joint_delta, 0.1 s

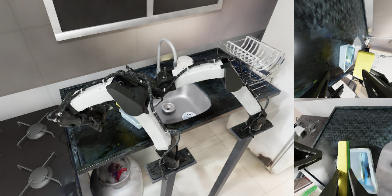R joints 67 132 117 -33 21 42, 290 300 138, 58 42 -70, 38 -90 -23, 18. L joints 53 117 86 -81 47 30, 286 404 110, 43 -64 -64, 34 -54 77, 75. Camera -346 503 794, 66 -31 -69, -42 -91 0

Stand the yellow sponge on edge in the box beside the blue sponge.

R504513492458527504495 L500500500500500500501
